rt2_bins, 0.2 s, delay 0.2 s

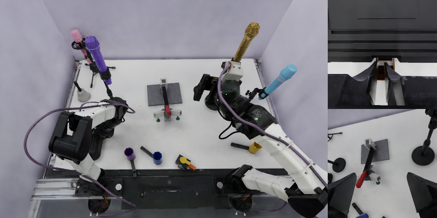R 289 -149 335, 91 16 -37, 4 -95 -31, 92. L 238 317 46, -1 66 -75, 100 0 -2, 14. Camera -157 12 948, 51 1 -86, -1 -100 -1

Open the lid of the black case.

0 128 128 128 128 128 128 0 129 128 128 128 128 128 217
